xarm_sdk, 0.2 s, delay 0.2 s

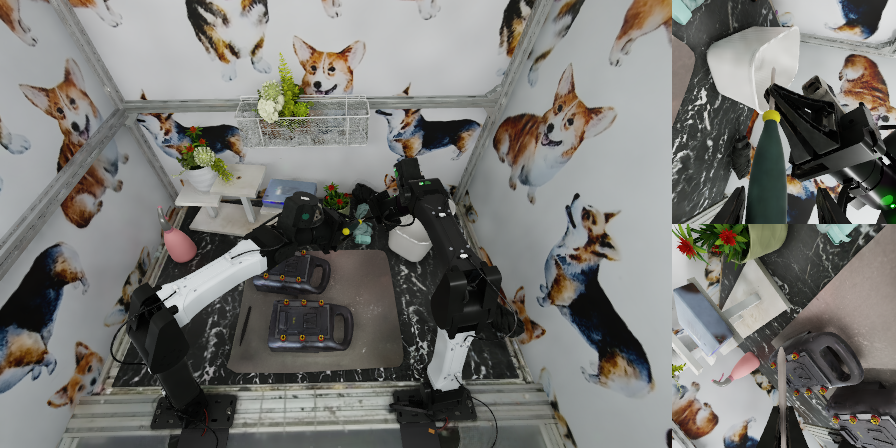R 433 -151 242, 33 60 -73, -65 -41 -64, 4. L 364 -103 287, 47 -77 -42, 31 -30 90, 46. Camera -127 -58 880, 65 -1 -76, -2 -100 -1
right.set_servo_cartesian([433.1, -151.4, 242.1, -138.8, 14.8, -45.1])
right.set_gripper_position(34)
left.set_servo_cartesian([363.9, -102.8, 287.2, 115.0, 5.7, 34.0])
left.set_gripper_position(424)

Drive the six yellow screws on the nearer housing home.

right.set_servo_cartesian([433.0, -151.6, 244.1, -138.8, 15.0, -45.7])
right.set_gripper_position(0)
left.set_servo_cartesian([373.6, -111.9, 273.6, 116.9, 0.8, 49.4])
